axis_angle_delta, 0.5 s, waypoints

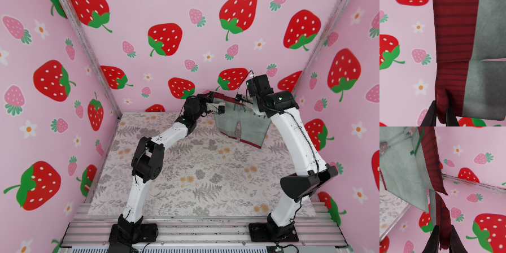R 415 -267 384, 66 -44 -61, 54 -29 79, 12. L 570 -62 319, 80 -59 6, -3 -15 -99, 11. Camera -127 52 896, 64 0 -77, 0 -100 -1

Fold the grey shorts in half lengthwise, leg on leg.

right position: 0.0 0.8 -1.5; rotation: 0.99 0.09 0.09 8.5; gripper: 0.0
left position: 0.2 0.5 3.8; rotation: 0.74 -0.13 -0.65 12.7; gripper: 0.0
